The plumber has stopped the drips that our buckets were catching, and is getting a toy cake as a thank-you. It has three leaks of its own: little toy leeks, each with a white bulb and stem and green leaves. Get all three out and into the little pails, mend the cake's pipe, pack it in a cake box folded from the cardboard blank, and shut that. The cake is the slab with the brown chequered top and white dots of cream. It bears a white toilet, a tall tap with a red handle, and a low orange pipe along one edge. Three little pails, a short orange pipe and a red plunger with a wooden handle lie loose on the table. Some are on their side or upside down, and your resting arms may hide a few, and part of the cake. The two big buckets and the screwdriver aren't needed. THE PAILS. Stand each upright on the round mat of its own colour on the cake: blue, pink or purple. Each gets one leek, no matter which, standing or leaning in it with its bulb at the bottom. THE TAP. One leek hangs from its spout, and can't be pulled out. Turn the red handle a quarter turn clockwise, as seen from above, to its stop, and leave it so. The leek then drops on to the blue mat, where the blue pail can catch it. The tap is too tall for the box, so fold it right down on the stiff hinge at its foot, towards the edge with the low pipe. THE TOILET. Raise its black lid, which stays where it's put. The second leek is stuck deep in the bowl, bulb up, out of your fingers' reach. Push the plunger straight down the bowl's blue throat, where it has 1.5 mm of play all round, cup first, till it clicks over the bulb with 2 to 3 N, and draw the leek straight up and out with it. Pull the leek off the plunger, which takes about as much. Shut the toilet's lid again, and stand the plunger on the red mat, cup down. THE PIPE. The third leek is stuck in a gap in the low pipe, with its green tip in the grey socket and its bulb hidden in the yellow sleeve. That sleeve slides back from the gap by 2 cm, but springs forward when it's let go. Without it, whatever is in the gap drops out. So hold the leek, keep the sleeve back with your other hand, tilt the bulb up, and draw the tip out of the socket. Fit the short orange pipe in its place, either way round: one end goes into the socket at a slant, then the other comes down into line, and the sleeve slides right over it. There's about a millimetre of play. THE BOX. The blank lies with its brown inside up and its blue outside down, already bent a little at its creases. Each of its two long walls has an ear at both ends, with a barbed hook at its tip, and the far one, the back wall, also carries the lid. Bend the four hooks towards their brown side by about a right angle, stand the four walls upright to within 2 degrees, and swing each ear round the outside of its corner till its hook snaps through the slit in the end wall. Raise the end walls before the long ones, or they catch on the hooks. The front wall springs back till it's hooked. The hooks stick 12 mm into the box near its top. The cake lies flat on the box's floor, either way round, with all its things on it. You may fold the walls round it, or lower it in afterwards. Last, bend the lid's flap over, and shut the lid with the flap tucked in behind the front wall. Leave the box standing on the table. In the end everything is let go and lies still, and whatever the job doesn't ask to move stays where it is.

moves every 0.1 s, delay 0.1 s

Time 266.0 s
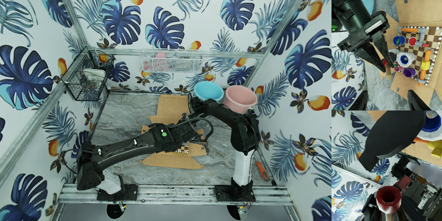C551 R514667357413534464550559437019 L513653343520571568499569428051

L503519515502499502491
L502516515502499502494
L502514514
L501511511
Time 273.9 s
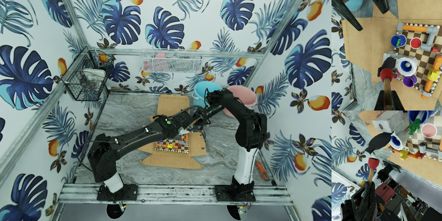C551 R539663363420553471560567457033 L513664357516582556504556417010

R542508493525491482513 L496522501470497499491
R543511494525491482513 L496522500470497499491
R544511496524491480506 L497522499470497499491
R545509496524490479500 L496523498469497500491
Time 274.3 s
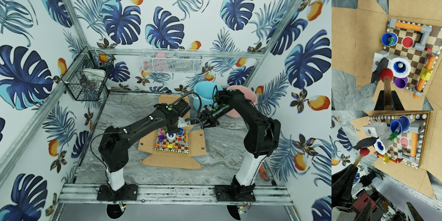C551 R552664360431571482573566480046 L511670362516594531511530405010

R547507496523490477500 L496522497469497500491
R549506495521490476500 L496521496469497499491
R551505493519491475500 L496516492476499500491
R553504493518491473500 L497510488484501500491
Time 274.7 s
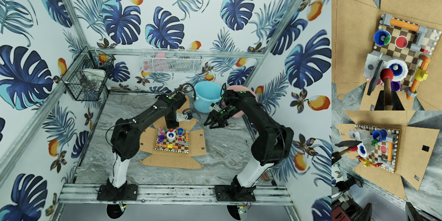C551 R562664360444583494583556497046 L511675366517598510517507402010

R554504492517491472500 L499505485490503500491
R554503493516491472500 L500502487494503500491
R540504495511493479500 L501502490496503500491
R538503497510494480500 L501502492496503500491
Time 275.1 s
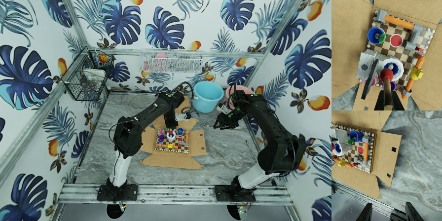C551 R576663357463593505593536510046 L510676365517598503518499402010

R536504497510494481500 L501502492497503500491
R536503496510495481500 L501502492497503500491
R528500498508496485500 L501502493497503500491
R525499500507496486500 L501502493497503500491
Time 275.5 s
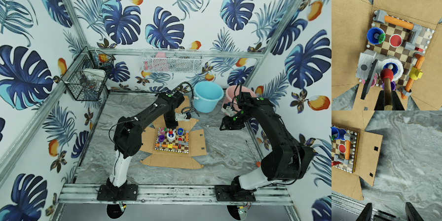C551 R585664355477596514596520518046 L510676365518598502518499402010

R523501501506496488500 L501502493497503500491
R523502499505497488500 L501502493497503500491
R521500499505498489500 L501502493497502500491
R519499499505498490500 L501502494497502501491
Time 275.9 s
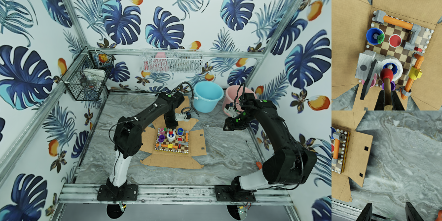C551 R590664355483597518597513522046 L510676364518598501517498401010

R518499499505498490500 L500502495
R518500499504498490500 L500502496
R517500499504498491500 L500502498
R514500500503499492500 L501502498
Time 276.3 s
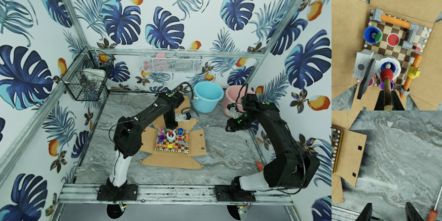C551 R592663355487597521597507524046 L510676363517598500517497401010

R512500500502500494500 L501502498
R509500501502500495500 L501502498
R508500500501500495500 L501502498
R508500500501500495500 L501502498
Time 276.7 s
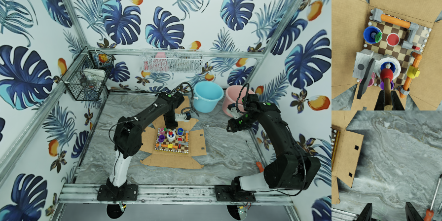C551 R593663355489597523597505525046 L510676363517598500517497401010

R508500500501500495500 L501501498
R507500500501500496500 L501502499
R507500500501500496500
R507500500501501496500
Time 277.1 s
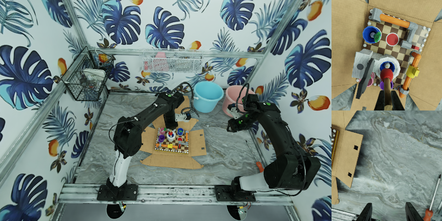C551 R594663355490597523597504525046 L510676363517598500517497401010

R507500500501501496500 L501502500
R507500500501501496500
R507500500501501496500
R507500500501501496500
R506500500501500497500
R504500500
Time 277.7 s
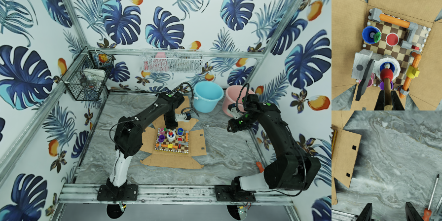C551 R595663355492597523597502524046 L510677363517599499516496401010

R503500500
hold
hold
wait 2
L501503499501500498491
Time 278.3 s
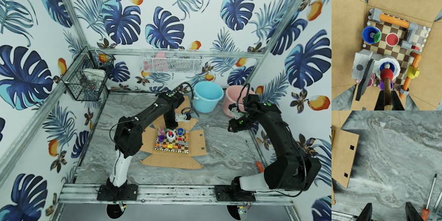C551 R595663355493597524597501525046 L510677363517599499516496401010

L503505499502500497491
L503507498502500497491
L503501499503500497491
L503495501503500496491
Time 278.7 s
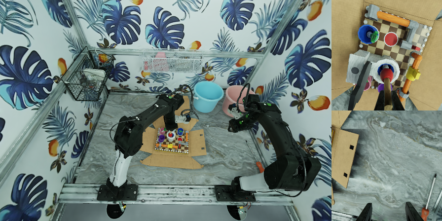C551 R595663355493597524597501525046 L510681363517598498516495401010

L502495500503500497491
L501498499503500497491
L500499499503500497491
L500499499503499498491
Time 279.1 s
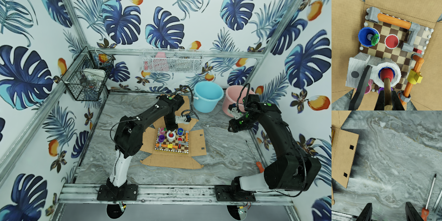C551 R595663355493597524597501525046 L511682363518598498516495401010

L500497500503499497491
L500496500503500497491
L499498499503500498491
L500498500503500497491
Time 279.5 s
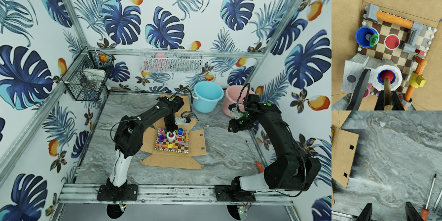C551 R595663355493597524597501525046 L511685363518598498516495401010

L499497499503499498491
L499499499503499498491
L499500500503499498491
L499499500503500498491
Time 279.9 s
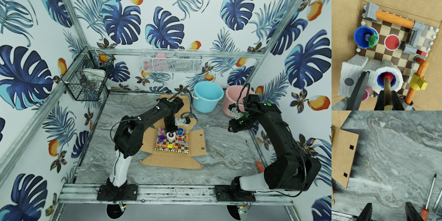C551 R595663355493597524597501525046 L511687363518598498516495401010

L499499500503499498491
L498502499
L498504499
L498503500
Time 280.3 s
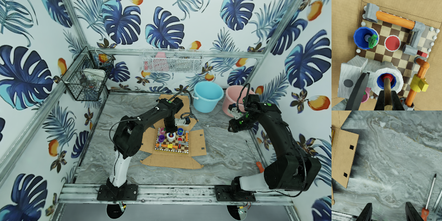C551 R595663355493597524597501525046 L511687363519598499516496401010

L499503500
L499503500
L498503500
L498503500
L499503500
L499503500
L498503500
L498503500
L498503500
L499503500
L499503500
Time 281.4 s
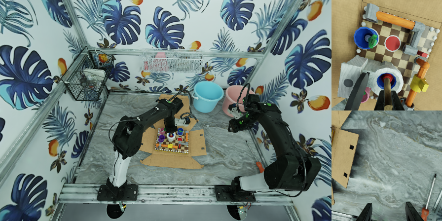C551 R595663355493597524597501525046 L511687363520598500516496401010

L499503500
L499503500
L499496500
L499489500
L499482500
L500475501
L499468500
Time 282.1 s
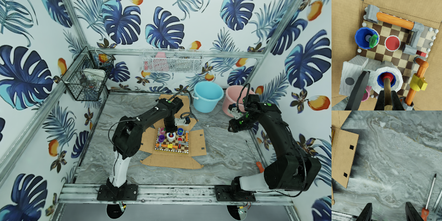C551 R595663355493597524597501525046 L511684363520598500516497401010

L499465499
L499462499
L498461498
L496464495
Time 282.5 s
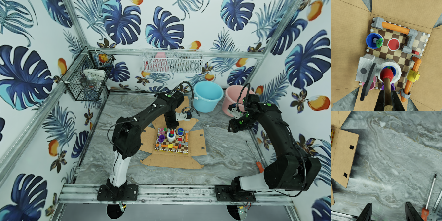C551 R595663355493597524597501525046 L512671365523597504516500401010

L494468493497500503491
L493482492496500504491
L493493491496500504491
L493502492496499504491
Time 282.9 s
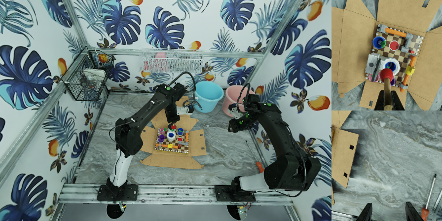C551 R595663355493597524597501525046 L512663365523597504516501401010

L496503495497499503491
L498502497
L499501498
hold
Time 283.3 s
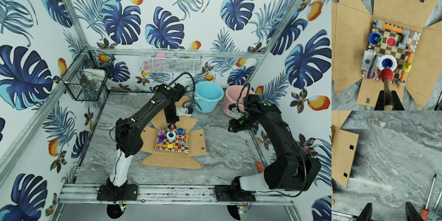C551 R595663355493597524597501525046 L511663363521598502516498401010

hold
R487500505495505505500 L499498496503500494491
R475500510491509510500 L499496494507500486491
R465500515486513515500 L499491492511500479491
R458501516484515518500 L506476497517500471491
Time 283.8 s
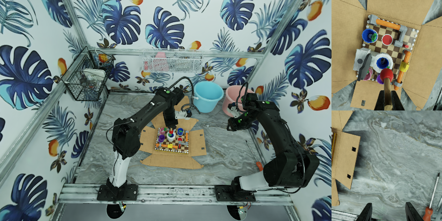C551 R593663357490597521598505520046 L509668359522597499516496401010

R456501513483516520500 L510471504520500468491
R455500511482517520500 L512474507519500467491
R454499510482517521500 L512476508519500468491
R453499511481517521500 L513475507519500467491
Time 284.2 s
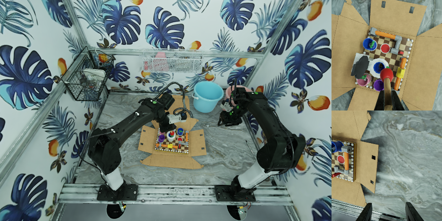C551 R580664364475596508597525502046 L508666354547587513516506401010

R453500510481517521500 L512471506520500467491
R453499510480517521500 L512468506520500466491
R453499510480516521500 L512466506520500466491
R452498511480516521500 L511465505520500466491
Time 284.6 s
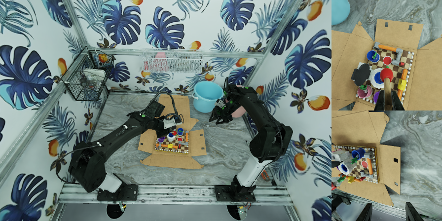C551 R569664368461592500591539484046 L508665352564573522519513403010

R452498511480516521500 L511466507516500474491
R452497510480516521500 L510467509513500481491
R455497507479516520500 L509468511511499487491
R457497505479516520500 L505476508508499490491
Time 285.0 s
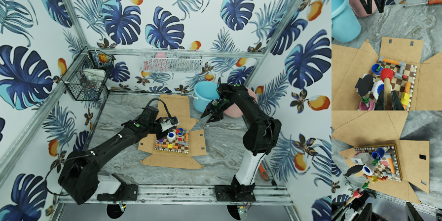C551 R556665372443582492577550460046 L510661353577556529522520404010

R460497502478516519500 L502481505506499493491
R462497499478515519500 L500484503505499494491
R464499493476515518500 L500485503505499495491
R466502489475514517500 L500485503505499495491
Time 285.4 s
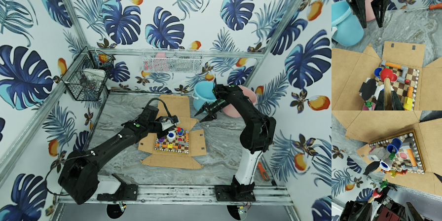C551 R547664372430570488561551440046 L511661353578555530522521405010

R468501487475514517500 L500485503505499495491
R469496487477514517500 L500485503505499495491
R477491491484510513500 L500485503505499495491
R478485492487509512500 L499486503504499495491
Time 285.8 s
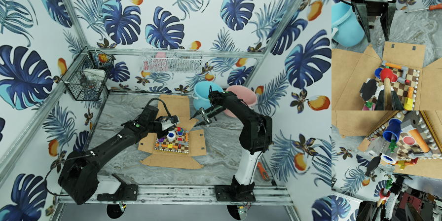C551 R540668367421558483546540421046 L511659354579553531523522405010

R479484493489508512500 L499491502503500496491
R479488490487508512500 L500496502
R483490493490505510500
R485490495492504509500
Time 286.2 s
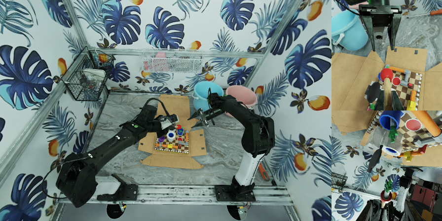C551 R536667365415551484536534413046 L511657354580550533524524406010

R486490495492504508500
R485490492492504508500
R485490491491504509500
R485490492492504509500
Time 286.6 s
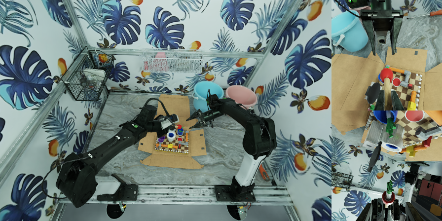C551 R534667364412546485530529409046 L511656354581549533524524406010

R487490494493503508500
R489490497496501506500
R491490498498500505500
R493491497499499504500
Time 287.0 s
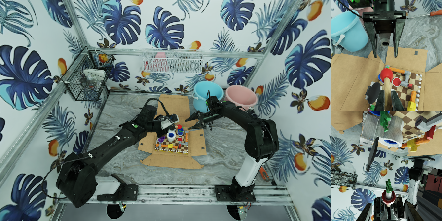C551 R532666363410542487525525407046 L511656354581549533524524406010

R494492496499499504500
R494492495499498503500
R494492494499498503500
R494492494499498503500
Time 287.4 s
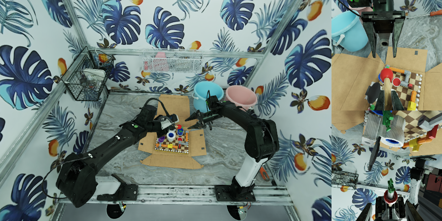C551 R532666363410542487525525406046 L511656354581549533524524406010

R494492494499498503500
R494492494499498503500
R494492494499498503500
R494492494499498503500
R495493495499498503500
R498495497
R499498499
hold
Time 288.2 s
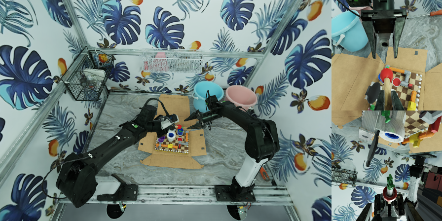C551 R531665362409540486526525407046 L511656354581549533524524406010

hold
hold
R493504499499499503492
R487507497498499506492
R483511496497498507494
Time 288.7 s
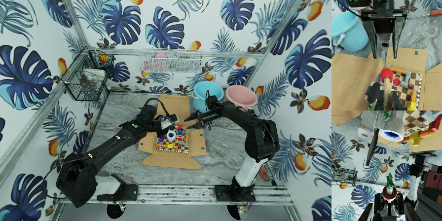C551 R529665362409537484526525407038 L511656354581549533524524406010

R484511498498499507500
R488506502500500506500
R490505503500500504500
R491503504
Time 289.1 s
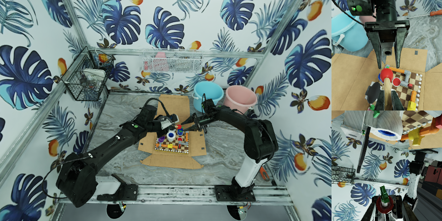C551 R525668360407532482526523406037 L511657354581549533524524406010

R490503503
R490506502
R491507501
R493506501
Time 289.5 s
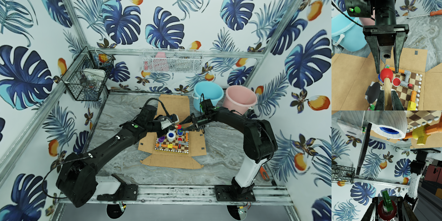C551 R522668360407531482526524406037 L511657354581549533524524406010

R496505502
R498504503
R500503503
R500503502
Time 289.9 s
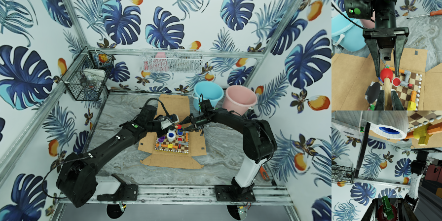C551 R521669360407531482526523406037 L511657354581549533524524406010

R500504502
R500504502
R500504501
R500504502
R500504502
R500504501
R500504501
R500504501
R500504501
R500504501
R500503501
R500503502
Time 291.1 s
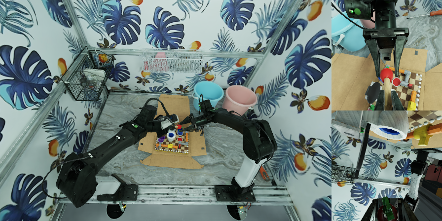C551 R521669360406531482526523406037 L511657354581549533524524406010

R500503501
R500503501
R500503502
R500503501
R500503501
R500503501
R500503501
R500503501
R500502501
R500502501
R500502501
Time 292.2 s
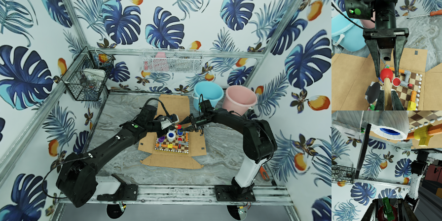C551 R521669360406531482526524406037 L511657354581549533524524406010

R500502501
R500502501
R500502501
R500502501
R500502501
R500502501500500500494
R500501501500500500494
R500501500500500500488
R500501500500500500488
R500502500500500500488
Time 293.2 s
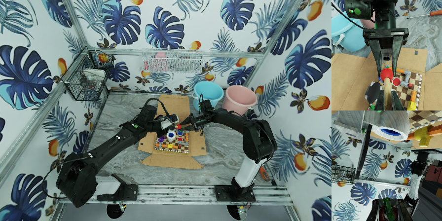C551 R521669360406531482525524406021 L511657354581549533524524406010

R500502500500500500488
R500502500499500500490
R500502500499500500493
R500502500499500500494
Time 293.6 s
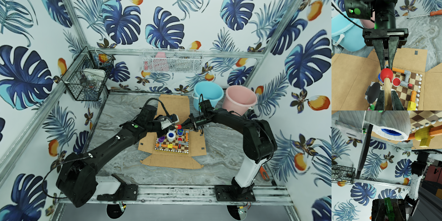C551 R521669360406531483525524406010 L511657354581549533524524406010

R500502500499500500495
R500502500499500500495
R505506502499500500504
R508510504
R511513505
